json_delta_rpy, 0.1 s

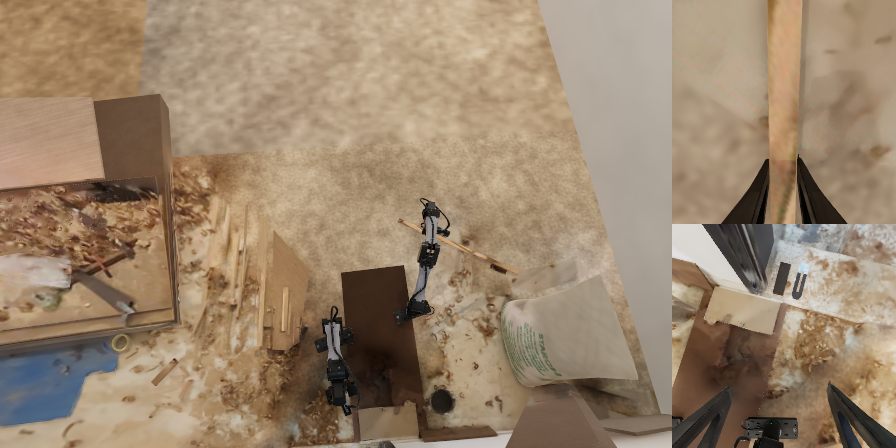R 277 -277 318, 49 1 -87, -1 -100 -1, 92. L -378 505 15, 25 18 -95, 70 -71 4, 24. Camera 186 -283 2440, -31 11 -94, 33 94 0

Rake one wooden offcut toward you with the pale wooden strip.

{"left": {"position": {"x": 0.8, "y": -0.4, "z": 1.5}, "rotation": {"roll": 0.2, "pitch": -0.2, "yaw": 0.2}, "grip": 0.00}}
